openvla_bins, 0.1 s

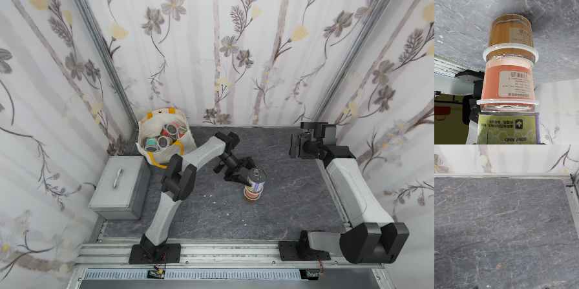R 362 41 820, 0 -14 99, 100 0 1, 74. L 157 146 805, 64 74 19, 55 -62 55, 73. Camera 882, 2 -64 -77

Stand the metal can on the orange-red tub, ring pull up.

128 128 128 128 128 128 255 128 128 129 129 127 128 255
